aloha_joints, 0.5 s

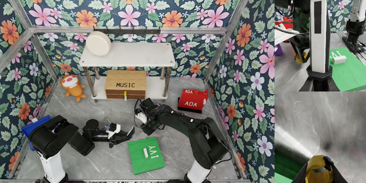R joints 34 96 62 -42 -3 -10, 284 -110 59, 16 17 -97, 70 -71 -1, 37. L joints -32 107 23 76 57 7, 216 0 112, 0 -100 -9, -100 0 0, 21. Camera -130 -44 883, 64 -1 -76, 0 -100 1
[-0.559, 1.864, 0.399, 1.323, 0.991, 0.128, 0.22, 0.585, 1.684, 1.088, -0.733, -0.058, -0.181, 0.39]

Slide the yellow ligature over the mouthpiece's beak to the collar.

[-0.559, 1.864, 0.399, 1.323, 0.991, 0.128, 0.11, 0.584, 1.551, 1.387, -1.185, -0.329, -0.889, 0.34]
